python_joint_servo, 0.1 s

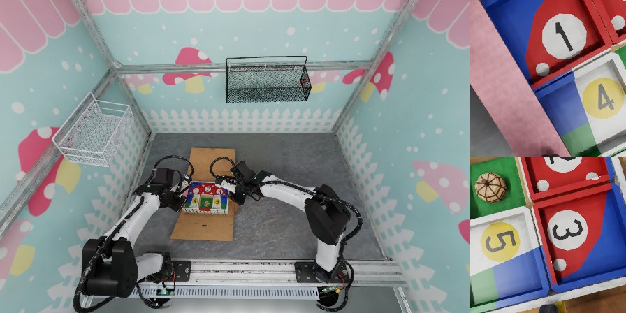R joints 46 109 77 -30 -15 -24, 289 53 69, 13 50 -86, 96 -28 -2, 0. L joints -3 73 45 -45 8 29, 258 269 72, 28 -16 -95, -53 -85 -2, 0. Camera -89 23 881, 59 1 -80, 1 -100 -1
right.servo_j([0.798, 1.907, 1.346, -0.518, -0.254, -0.415])
right.gripper.move(0.000)
left.servo_j([-0.049, 1.276, 0.787, -0.780, 0.147, 0.498])
left.gripper.move(0.000)

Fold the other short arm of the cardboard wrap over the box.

right.servo_j([0.798, 1.907, 1.346, -0.517, -0.253, -0.415])
left.servo_j([-0.049, 1.302, 0.750, -0.797, 0.144, 0.490])
